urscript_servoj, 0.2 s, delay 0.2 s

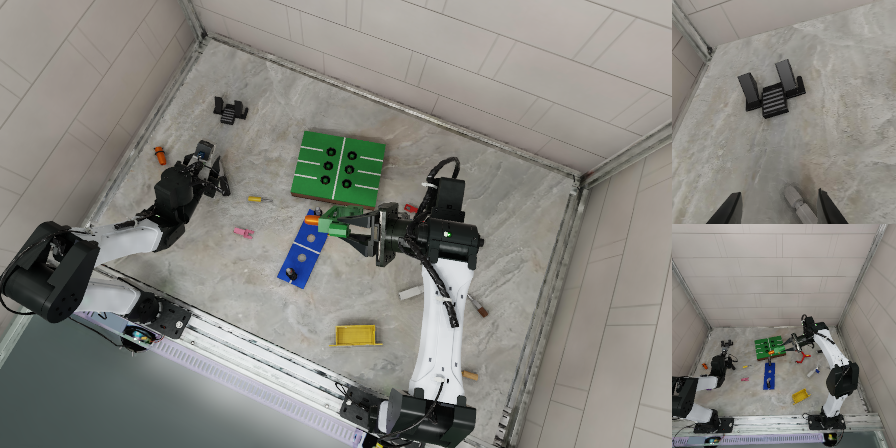R joints 14 101 99 -76 -68 71, 302 -71 308, -14 91 -38, 81 33 49, 26. L joints -4 88 23 39 -16 13, 386 320 100, 89 20 -41, 7 -94 -32, 40. Camera 128 -128 1012, 24 10 -97, 40 -92 0
servoj([0.2356, 1.7578, 1.7326, -1.3273, -1.1811, 1.2384]) # right
rq_move(185) # right
servoj([-0.0685, 1.5284, 0.4080, 0.6852, -0.2865, 0.2270]) # left
rq_move(147) # left

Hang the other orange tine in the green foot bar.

rq_move(255) # right
servoj([0.0788, 1.5904, 0.4410, 0.5718, -0.3476, -0.0679]) # left
rq_move(143) # left
